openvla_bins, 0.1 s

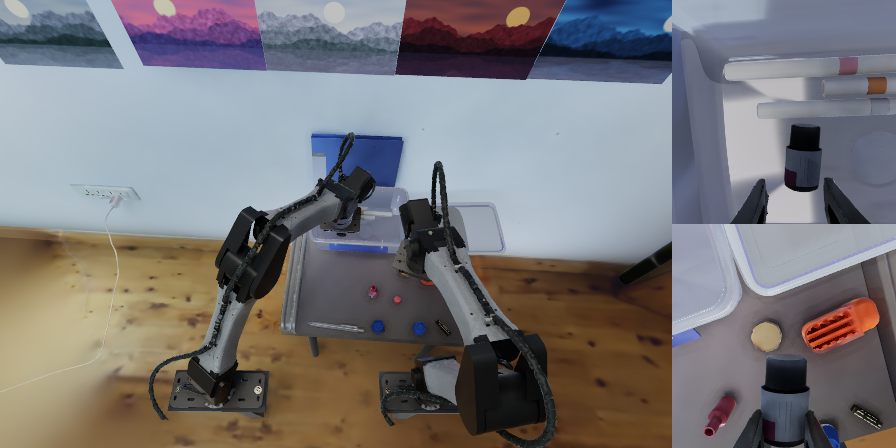R 187 100 868, 12 26 96, 92 33 -20, 26. L 10 3 1017, -1 21 98, 100 9 -1, 39. Camera 913, 0 -52 -85

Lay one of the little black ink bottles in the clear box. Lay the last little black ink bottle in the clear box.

125 119 121 126 125 125 57 129 123 112 132 141 129 108
